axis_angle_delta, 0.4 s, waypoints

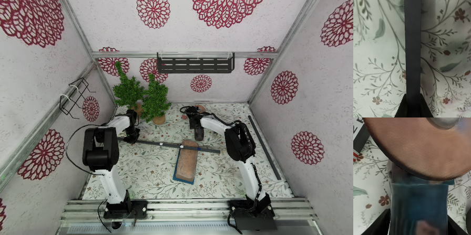R 500 -100 36, 52 -21 -83, -7 -98 21, 67. L 367 335 36, 3 10 -99, 97 -24 1, 14. Camera -56 59 795, 63 0 -77, -1 -100 0

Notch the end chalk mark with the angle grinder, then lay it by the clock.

right position: -0.3 0.3 -0.3; rotation: 0.05 0.99 0.11 1.1; gripper: 3.3
left position: 0.0 0.0 0.0; rotation: -0.12 -0.62 0.78 0.1; gripper: 0.0
